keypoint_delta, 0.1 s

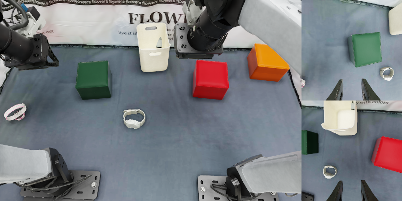R 82 396 365, -20 92 35, 98 17 12, 30. L -270 434 370, 25 91 33, 97 -25 -3, 31. Camera 607, -1 86 51, 100 1 0

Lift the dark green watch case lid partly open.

R475519504502501494483501491 L494526505507498493527499492
